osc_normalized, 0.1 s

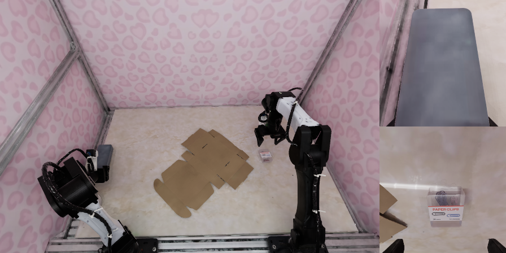R 416 -287 83, -18 -1 -98, 8 -100 0, 79. L 337 505 18, 77 3 -64, 2 -100 -2, 69. Camera -131 72 866, 64 1 -76, -1 -100 -2

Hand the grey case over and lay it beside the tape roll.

[0.000, 0.000, 0.000, 0.000, 0.000, 0.000, -0.67, 0.001, 0.001, 0.004, 0.004, -0.002, -0.006, 0.41]
